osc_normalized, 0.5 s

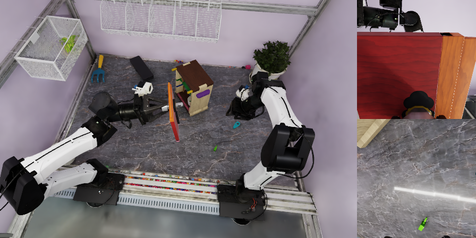R 313 -245 147, 8 38 -92, -5 -92 -39, 38. L 192 39 350, 18 -97 14, -2 14 99, 28. Camera -160 -30 888, 50 3 -87, 10 -100 2

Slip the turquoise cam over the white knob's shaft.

[0.121, -0.230, -0.195, -0.212, 0.338, -0.404, 0.15, 0.000, 0.000, 0.000, 0.000, 0.000, 0.000, 1.00]
